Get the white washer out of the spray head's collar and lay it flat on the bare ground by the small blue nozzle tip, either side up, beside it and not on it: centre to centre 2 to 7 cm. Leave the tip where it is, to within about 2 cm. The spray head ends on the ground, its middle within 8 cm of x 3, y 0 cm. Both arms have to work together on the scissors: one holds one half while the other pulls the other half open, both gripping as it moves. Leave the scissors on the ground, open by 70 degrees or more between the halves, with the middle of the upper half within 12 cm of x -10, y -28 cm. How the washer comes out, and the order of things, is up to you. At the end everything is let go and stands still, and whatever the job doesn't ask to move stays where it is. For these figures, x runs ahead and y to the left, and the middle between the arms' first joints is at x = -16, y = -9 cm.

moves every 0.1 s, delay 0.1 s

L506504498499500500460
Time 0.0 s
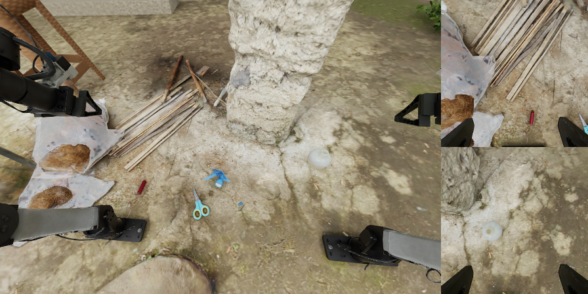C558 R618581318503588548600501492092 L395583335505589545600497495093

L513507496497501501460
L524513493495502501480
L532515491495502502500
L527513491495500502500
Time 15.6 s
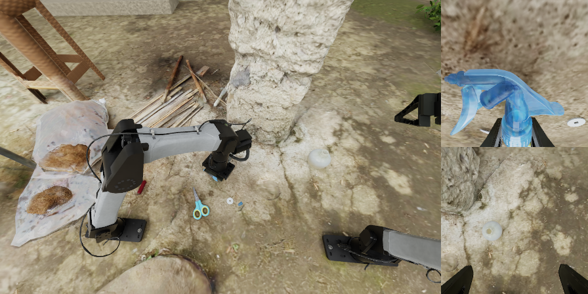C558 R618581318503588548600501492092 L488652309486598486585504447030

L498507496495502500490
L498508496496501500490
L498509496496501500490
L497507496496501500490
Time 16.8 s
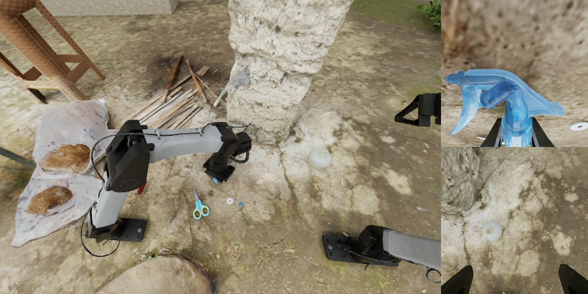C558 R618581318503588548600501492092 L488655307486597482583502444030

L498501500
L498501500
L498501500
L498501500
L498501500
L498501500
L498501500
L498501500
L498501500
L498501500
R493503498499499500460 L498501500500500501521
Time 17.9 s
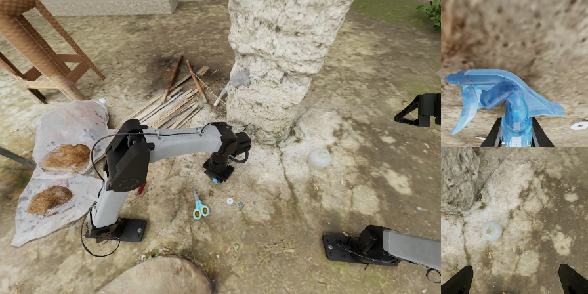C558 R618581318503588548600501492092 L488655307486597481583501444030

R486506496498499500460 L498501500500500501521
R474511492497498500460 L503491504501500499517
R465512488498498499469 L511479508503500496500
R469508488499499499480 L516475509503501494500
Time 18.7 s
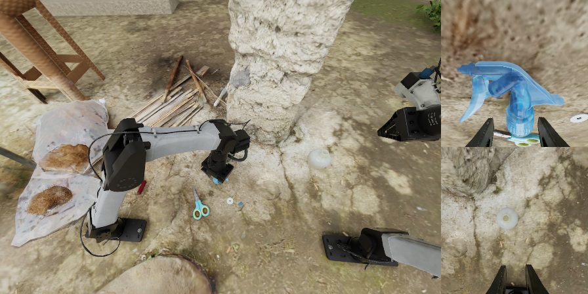C558 R600589313499592540600500503022 L486651307487597481583501445049

R477507492500504499500 L491461494510503490507
R473509491499503499500 L483467490512504489507
R466512490498501499500 L477467486514505488500
R477508493 L486469491512504490500
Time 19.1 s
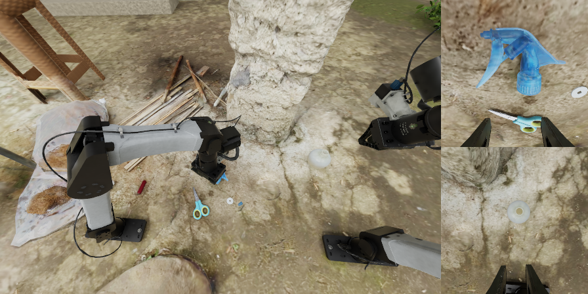C558 R590593309499593536600498506022 L480644305494599488583498444055

R477510493499503500500 L486474490512504490500
R472513492498502499500 L483482490513504489500
R464516491497501499500 L474484487514504489500
R474512495498503499500 L484481492512504490500
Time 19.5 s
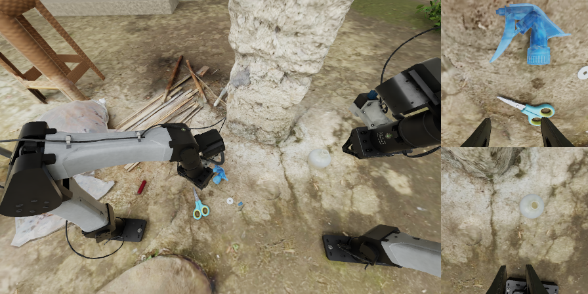C558 R582596306499594534600498509022 L474640301502600496582496442056

R475512496498503499500 L484482493513504490500
R471513494499502499500 L482485492514504490500
R464516492498501499500 L475486488514504489500
R474513494 L485484493512503490500
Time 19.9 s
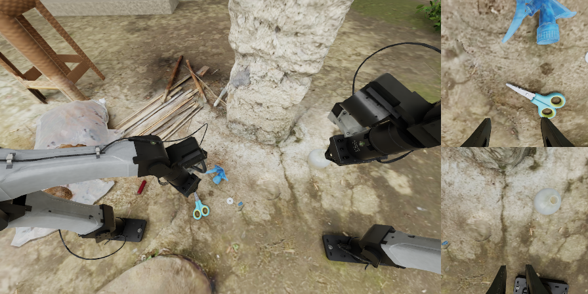C558 R570601303499596530599497513022 L464638297513599507579494440056

R474513495498502499500 L484486494512503491500
R470514493498501500500 L481489493513503491500
R463516491497500499500 L475489491514503490500
R472512494 L484487495512502491500
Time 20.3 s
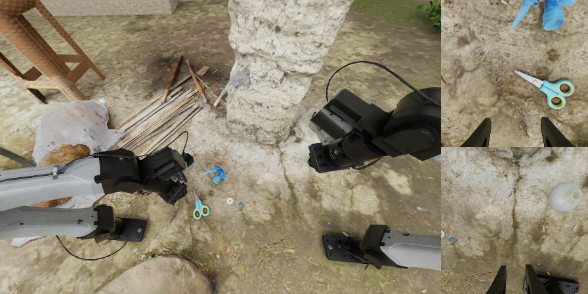C558 R560606300500597526599496515022 L456637294522596517578493438056

R471511494498501500500 L487487497512502492500
R466509494499500502500 L486489496511502492500
R458511492499499502500 L482490494512502491500
R466506495 L488489497510501493500
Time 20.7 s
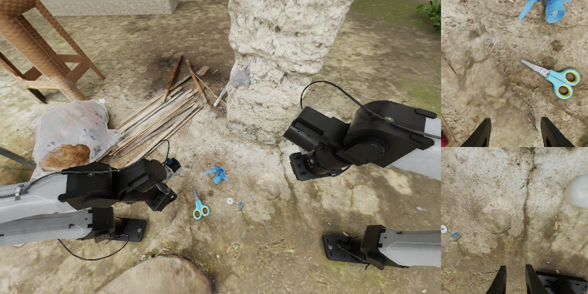C558 R551612297502598521598494518022 L449636291530592525576493435056

R465504495499500503500 L491490499508501495500
R462504494498499504500 L492493500507500497500
R454507491497498503500 L490494498506500497500
R464506493498499503500 L493493499505500497500
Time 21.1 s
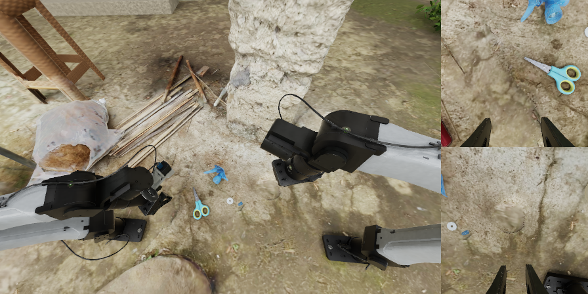C558 R541616294503598518598493521022 L446635290534589530575493434056

R463506492498499503500 L497492500504500498500
R461505492498499504500 L499493501503500498500
R453508490497498503500 L500493501503500499500
R464507492498499503500 L500493501503500499500
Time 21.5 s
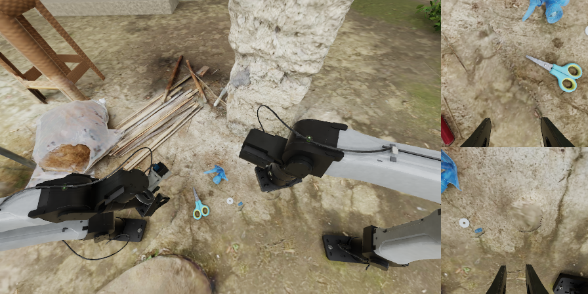C558 R531620292503599514597494524022 L444635290535588532575494434056

R464508491498499503500 L500493501503500499500
R460507490497499503500 L501493501502499498500
R452510489497497503500 L502494501
R464509490497498502500 L502495501
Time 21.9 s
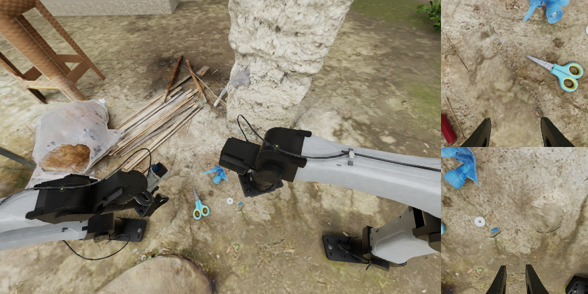C558 R520624289502599511596495527022 L444635290535587533575495434056

R466509489497498502500 L502495500
R462507489496498502500 L502496500
R455510487496497502500 L503495501
R466510487496498501500 L503495501
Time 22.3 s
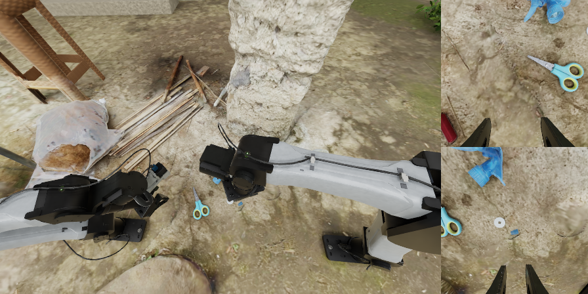C558 R509628287502600508595496531022 L444635289535587534575495434056

R467511487496498501500 L503496501
R463510487496498502500 L502497501
R457513486496498502500
R467513487496498501500
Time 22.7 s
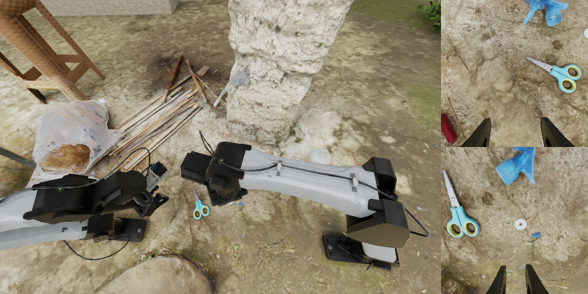C558 R498633284502600503594497534022 L444634290536587534575495434056

R473515488497498501500
R477513490
R478513491498499502500
R481513490
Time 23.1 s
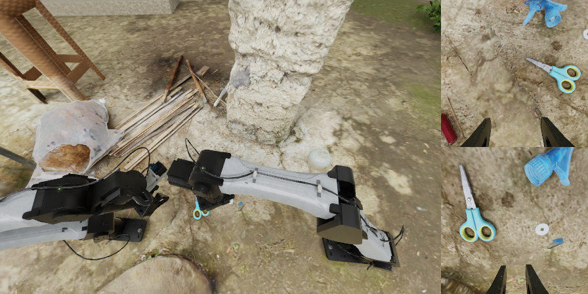C558 R490638282502600501593498536022 L444634290536587534575495434056

R484512491
R487508493
R490506493
R492507494
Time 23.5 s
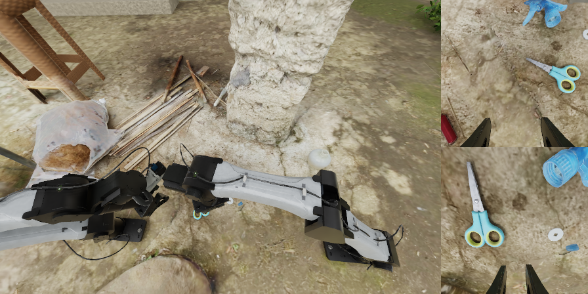C558 R487642281502600499593498537022 L444634290536587534575495434056

R493508494
R493511494
R495514493
R496514493
